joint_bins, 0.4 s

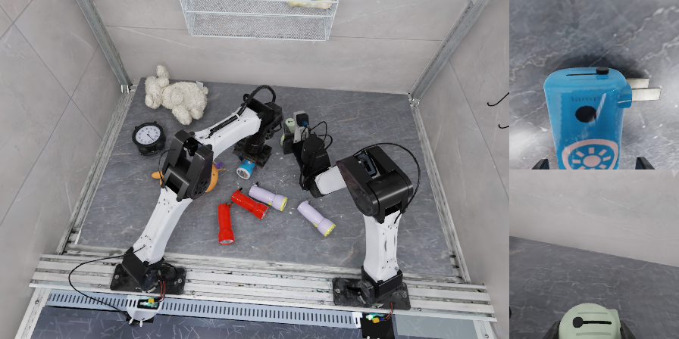R joints 28 121 51 66 9 1, 484 -79 106, 95 31 -9, 31 -95 1, 37. L joints -36 140 124 -78 -6 -12, 380 47 29, -1 12 -99, -43 -90 -10, 61. Camera -113 8 840, 50 3 -87, 6 -100 1

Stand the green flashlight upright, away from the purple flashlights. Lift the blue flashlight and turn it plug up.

129 127 128 125 130 128 0 127 128 129 128 128 127 170
